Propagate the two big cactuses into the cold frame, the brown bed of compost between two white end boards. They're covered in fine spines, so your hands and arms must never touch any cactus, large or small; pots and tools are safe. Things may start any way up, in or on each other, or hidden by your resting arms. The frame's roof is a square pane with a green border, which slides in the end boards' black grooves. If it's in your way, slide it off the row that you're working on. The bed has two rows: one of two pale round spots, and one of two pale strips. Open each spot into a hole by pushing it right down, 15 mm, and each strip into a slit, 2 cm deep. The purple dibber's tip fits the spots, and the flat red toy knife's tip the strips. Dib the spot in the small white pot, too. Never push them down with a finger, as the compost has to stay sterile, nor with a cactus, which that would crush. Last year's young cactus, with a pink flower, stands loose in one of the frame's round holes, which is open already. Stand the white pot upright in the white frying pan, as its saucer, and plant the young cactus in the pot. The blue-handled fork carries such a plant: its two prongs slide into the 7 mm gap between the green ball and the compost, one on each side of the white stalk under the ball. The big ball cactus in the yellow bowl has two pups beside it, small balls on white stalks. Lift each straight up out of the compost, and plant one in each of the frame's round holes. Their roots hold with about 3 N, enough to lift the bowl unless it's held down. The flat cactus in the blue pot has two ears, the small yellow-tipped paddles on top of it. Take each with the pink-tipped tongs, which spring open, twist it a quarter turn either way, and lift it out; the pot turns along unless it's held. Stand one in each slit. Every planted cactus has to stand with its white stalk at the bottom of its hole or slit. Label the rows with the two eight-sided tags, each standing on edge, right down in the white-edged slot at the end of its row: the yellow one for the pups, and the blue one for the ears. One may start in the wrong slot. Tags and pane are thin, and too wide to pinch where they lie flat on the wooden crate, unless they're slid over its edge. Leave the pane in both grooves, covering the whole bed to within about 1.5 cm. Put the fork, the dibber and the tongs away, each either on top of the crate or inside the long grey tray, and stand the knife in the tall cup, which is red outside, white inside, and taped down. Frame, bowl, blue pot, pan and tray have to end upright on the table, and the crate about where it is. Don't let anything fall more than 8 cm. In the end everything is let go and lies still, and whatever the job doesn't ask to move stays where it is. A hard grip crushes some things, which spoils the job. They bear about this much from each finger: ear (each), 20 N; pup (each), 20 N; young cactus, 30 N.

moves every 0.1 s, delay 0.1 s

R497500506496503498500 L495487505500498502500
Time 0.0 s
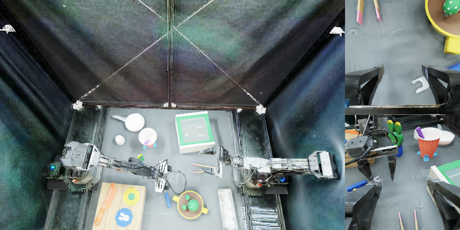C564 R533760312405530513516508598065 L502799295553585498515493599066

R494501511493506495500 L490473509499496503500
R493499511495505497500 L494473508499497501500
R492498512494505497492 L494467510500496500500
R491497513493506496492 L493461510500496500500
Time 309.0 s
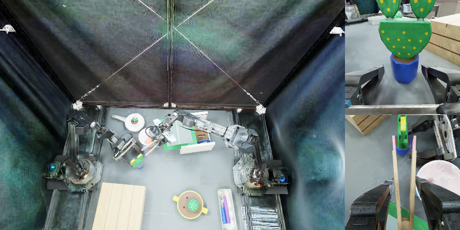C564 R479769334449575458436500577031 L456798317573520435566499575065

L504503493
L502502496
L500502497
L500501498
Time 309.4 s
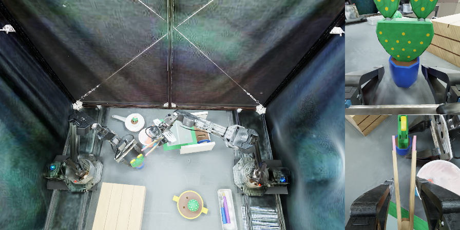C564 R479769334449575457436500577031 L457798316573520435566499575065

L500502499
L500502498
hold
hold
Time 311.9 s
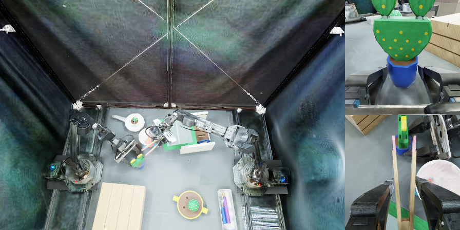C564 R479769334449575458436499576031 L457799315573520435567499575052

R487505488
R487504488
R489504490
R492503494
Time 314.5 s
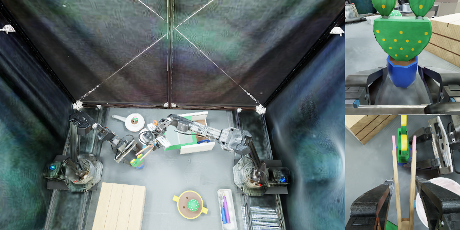C564 R472770329449575458435499576029 L457799315573520435567499575052

R501500500500500500483
R500500500500500500486
R501501501500500500491
R500501500500500500492
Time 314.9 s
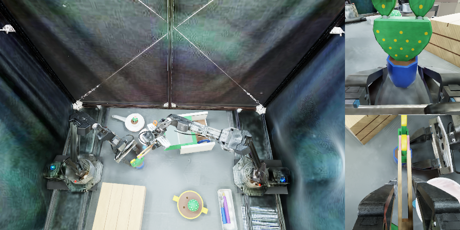C564 R472770329450575458435499576019 L457799315573520435567499575052

R500501500500500500492
R500499500500500500492
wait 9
R501499498500505500490
R503500496500511500490
R505499493500517501490
R506500491501520501490
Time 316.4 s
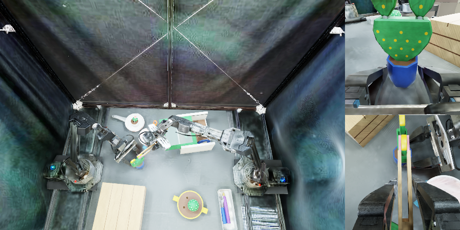C564 R472771328447575461442500581019 L457799315573520435567499575052

R506500490501522501490
R506499489502523501490
R506499489502522501490
R505499489502522501490
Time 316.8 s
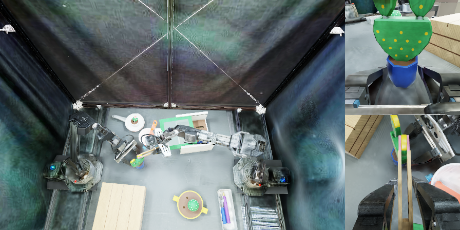C564 R474771324438575478467501594019 L457799315573520435567499575052

R504499488502521501490
R503500488503521500490
R503500488503521500490
R502500488503520501490
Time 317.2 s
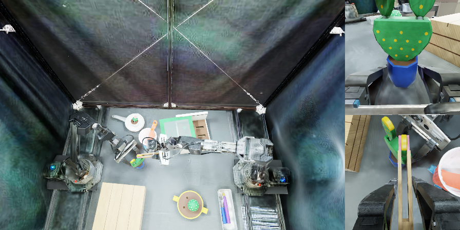C564 R475770320434575496497502600019 L457799315573520435567499575052

R501499488504519501490
R500499488504519500490
R499499488505519500490
R497499488505519500490
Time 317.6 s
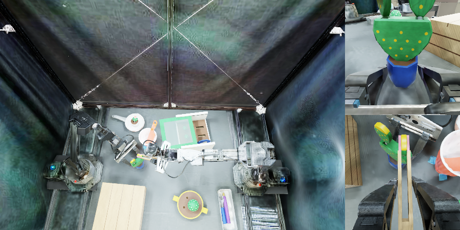C564 R475770316436575515526503596019 L457799315573520435567499575052

R495499488505519499490
R494499489504519499490
R493499489504519499490
R492499489503520500490
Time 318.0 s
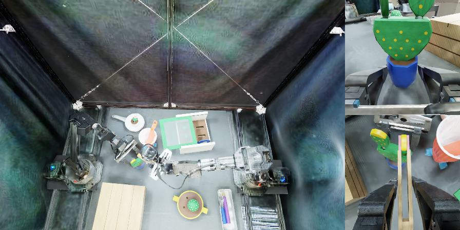C564 R473770312443576533552502586019 L457799315573520435566499575052

R492500489503520499490
R491500490503520499490
R492499492503518499490
R494499492503514500490
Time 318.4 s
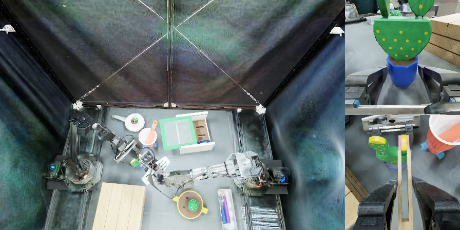C564 R471770308455576547573501569019 L457799315573520435566499575052

R496499496502508500490
R498498496502502500490
R499496498
R499495498
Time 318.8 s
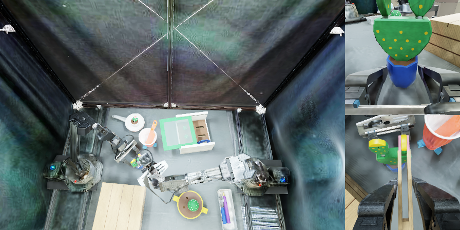C564 R470770307460576552579500561019 L457799315573520435567499575052

R498491497
R499488498
R499484498
R499480498
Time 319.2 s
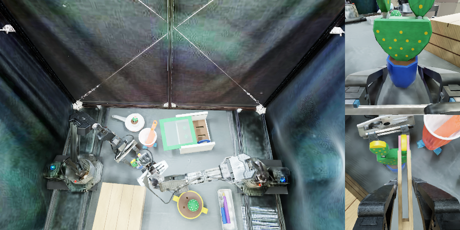C564 R470769307460576552580500560019 L457799315573520435567499575052

R499475498
R499472499
R499477500
R499482500
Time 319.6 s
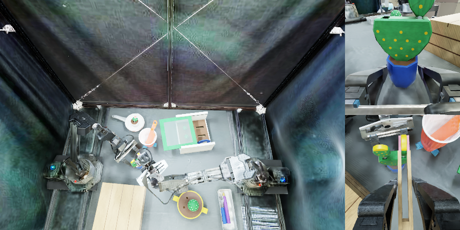C564 R470765307461576552580499560019 L457799315573520435567499575052

R499486500
R499487499
R499487499
R499490500
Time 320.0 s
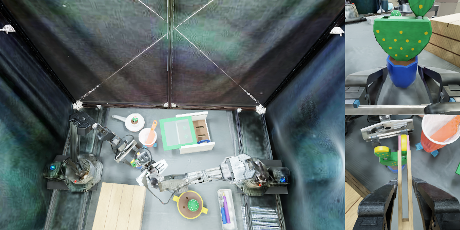C564 R469763307461576552579499561019 L457799315573520435567499575052

R500493500
R500497500
hold
hold
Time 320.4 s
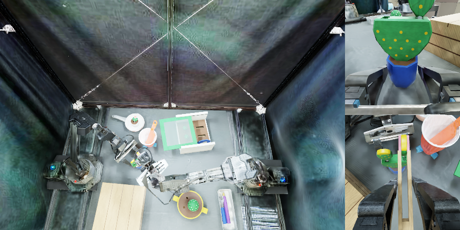C564 R469760307460575553579500561019 L457799315573520435567499575052

hold
R508496510499497498490
R517490521497494496490
R525489530496492495490
R528491538495492495490
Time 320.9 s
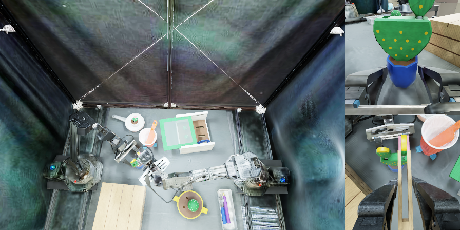C564 R472757308457576549574498567019 L457799315573520435567499575052

R529495538495492495490
R520500524496496497490
R520502521496495497490
R524505522496492496490
